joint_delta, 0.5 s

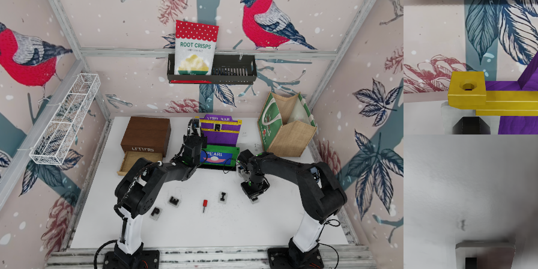R joints 27 104 62 -56 0 5, 243 -183 22, -14 -6 -99, 38 -93 0, 6. L joints -35 113 63 43 -29 -4, 499 63 188, 99 -9 -13, -9 -100 1, 23. Camera -128 72 919, 63 -3 -78, -2 -100 2

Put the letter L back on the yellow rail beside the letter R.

R500341467421511512494 L495498498493510503515
